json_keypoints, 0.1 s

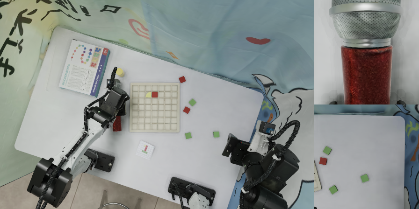R 277 -269 308, 48 2 -88, 4 -100 0, 94. L 261 200 27, 26 8 -96, 35 -94 1, 55. Camera 272 18 1034, 4 1 -100, 31 -95 0
{"right": {"points": [219.1, -271.4, 413.0, 275.0, -212.0, 308.1, 279.1, -325.9, 307.8]}, "left": {"points": [229.2, 189.9, 141.9, 273.5, 164.9, 27.0, 247.6, 235.1, 26.1]}}

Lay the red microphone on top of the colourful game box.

{"left": {"points": [229.2, 189.8, 141.9, 272.0, 168.7, 26.9, 249.0, 230.9, 26.1]}}
